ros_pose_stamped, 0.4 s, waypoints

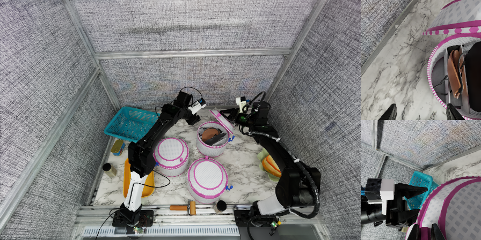R 443 -163 307, 61 76 -23, 25 -46 -85, 11. L 481 -27 239, 46 -55 -70, -84 -52 -14, 52. Camera -104 47 903, 64 2 -77, 0 -100 -2
right_pose: {position: {x: 0.4426, y: -0.1631, z: 0.3069}, orientation: {x: -0.781, y: 0.067, z: -0.345, w: 0.517}}
right_gripper: {position: 0.0112}
left_pose: {position: {x: 0.4805, y: -0.0268, z: 0.2394}, orientation: {x: 0.790, y: -0.473, z: 0.367, w: 0.131}}
left_gripper: {position: 0.0518}

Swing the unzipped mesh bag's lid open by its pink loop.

right_pose: {position: {x: 0.4843, y: -0.2412, z: 0.3410}, orientation: {x: -0.675, y: 0.186, z: -0.223, w: 0.678}}
right_gripper: {position: 0.0000}
left_pose: {position: {x: 0.4806, y: -0.0268, z: 0.2396}, orientation: {x: 0.790, y: -0.473, z: 0.367, w: 0.131}}
left_gripper: {position: 0.0525}
